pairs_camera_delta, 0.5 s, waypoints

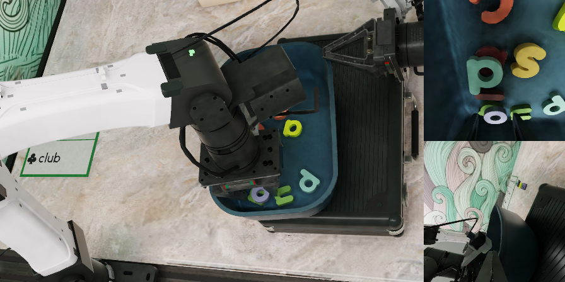R 162 -119 773, -91 3 42, 42 20 89, 0. L 62 66 772, 34 55 76, 94 -17 -30, 38. Camera 779, -36 -43 -83

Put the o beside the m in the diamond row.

R: position x=+0 y=+0 z=+0 | L: position x=-5 y=-9 z=-15 rotation rx=+1.0 ry=+2.6 rz=-1.9 grip=-18
